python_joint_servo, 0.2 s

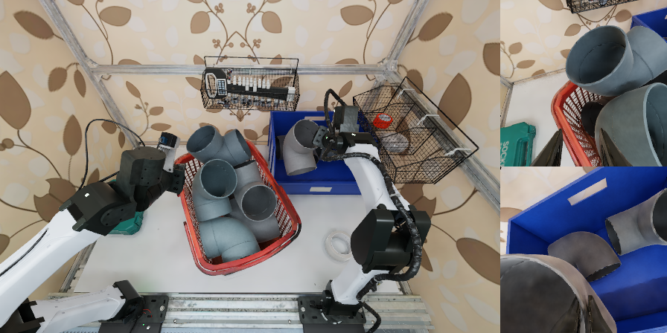R joints -2 102 97 -37 -2 22, 506 -318 270, 75 3 -66, -25 -91 -32, 8. L joints -39 68 77 -42 -28 -7, 315 154 348, 86 -10 -49, -20 -97 -16, 36. Camera -54 -59 799, 63 1 -78, 0 -100 -1
right.servo_j([-0.035, 1.776, 1.701, -0.640, -0.042, 0.393])
right.gripper.move(0.008)
left.servo_j([-0.682, 1.193, 1.342, -0.742, -0.484, -0.125])
left.gripper.move(0.036)

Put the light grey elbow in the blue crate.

right.servo_j([0.010, 1.843, 1.660, -0.555, 0.018, 0.455])
right.gripper.move(0.000)
left.servo_j([-0.449, 1.105, 1.258, -0.710, -0.126, 0.001])
